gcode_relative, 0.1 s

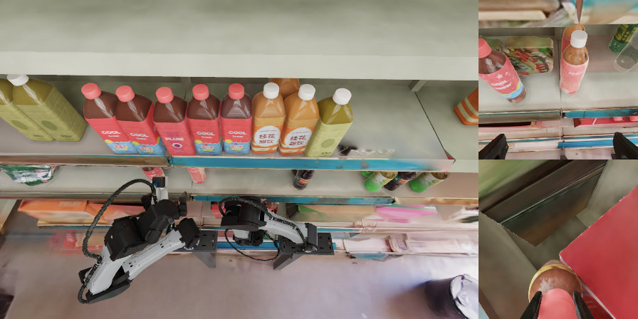R 158 -115 232, 78 -48 -40, 2 65 -76, 29. L 106 270 560, 84 -3 -54, -2 -100 2, 93. Camera -185 31 1297, 51 1 -86, 2 -100 0

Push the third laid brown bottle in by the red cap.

T1 G91 G1 X2.3 Y0.0 Z0.0 A0.0 B0.0 C-0.2 S0.0
